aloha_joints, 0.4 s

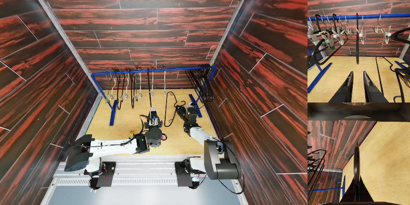R joints 0 80 31 33 -14 58, 407 -259 164, 93 25 -28, -12 -51 -85, 4. L joints -75 101 69 31 -81 0, 266 -51 295, 99 10 -1, 10 -99 -3, 22. Camera -47 -63 796, 62 0 -79, -1 -100 0
[-1.316, 1.764, 1.213, 0.533, -1.416, 0.001, 0.24, 0.004, 1.391, 0.535, 0.572, -0.246, 1.018, 0.04]

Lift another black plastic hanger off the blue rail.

[-1.316, 1.759, 1.212, 0.536, -1.416, 0.000, 0.25, 0.001, 1.392, 0.539, 0.557, -0.249, 1.019, 0.00]
